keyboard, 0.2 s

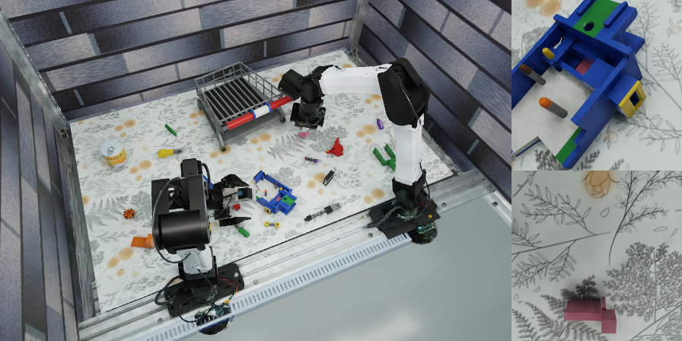R 163 897 831, 5 96 26, 97 1 -23, 26. L -30 912 555, 78 56 28, 6 39 -92, 93. Camera 955, 0 81 59, 100 0 0

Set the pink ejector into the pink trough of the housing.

R> d3 f7 s1
